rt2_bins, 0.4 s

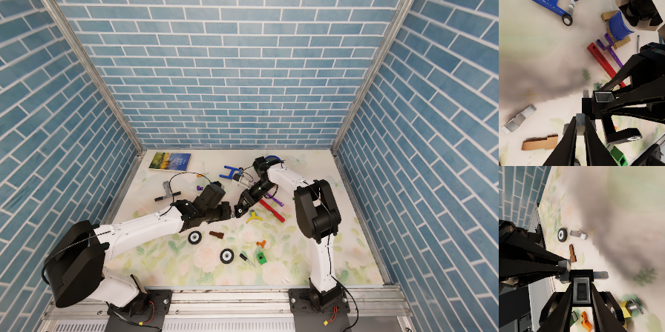R 317 -29 91, -31 69 -65, 64 -36 -68, 25. L 294 20 96, 44 -40 -80, -8 -91 41, 12. Camera -53 -58 801, 64 -1 -77, -1 -100 1

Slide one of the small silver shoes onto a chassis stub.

0 127 128 129 129 130 127 255 129 128 127 127 127 128 255
